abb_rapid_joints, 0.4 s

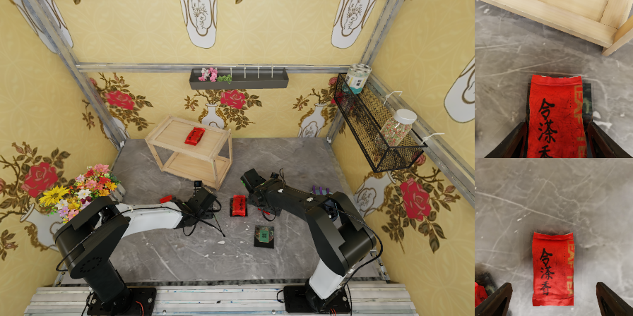R joints 32 100 59 -36 21 56, 324 -180 50, 37 -20 -91, -45 -89 2, 89. L joints -44 104 51 -11 -23 -39, 321 92 23, 57 1 -82, 2 -100 0, 66. Camera -60 -61 799, 64 0 -77, -1 -100 -1
T_ROB_R: MoveAbsJ [32.1,99.6,59.2,-36.2,21.4,55.6], vmax, fine, tool0;
T_ROB_R: g_MoveTo 88.9;
T_ROB_L: MoveAbsJ [-44.0,104.0,51.1,-11.0,-23.4,-39.2], vmax, fine, tool0;
T_ROB_L: g_MoveTo 66.1;

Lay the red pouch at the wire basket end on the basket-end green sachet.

T_ROB_R: MoveAbsJ [32.1,103.0,56.5,-29.7,21.4,55.4], vmax, fine, tool0;
T_ROB_R: g_MoveTo 73.4;
T_ROB_L: g_MoveTo 90.5;
